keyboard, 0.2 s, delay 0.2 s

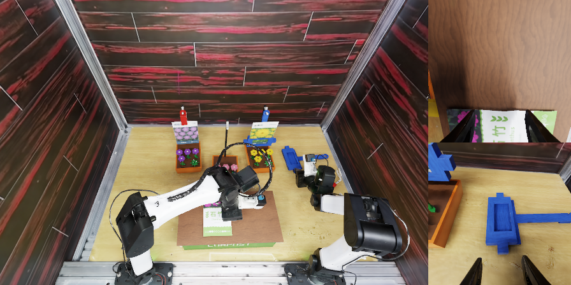R 393 835 516, -4 48 87, 99 -6 8, 46. L 68 763 297, 17 98 4, 3 4 -100, 57. Camera 914, 0 78 63, 100 0 0

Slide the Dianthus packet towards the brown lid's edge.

R> f5 w1 L> d2 r1 w1
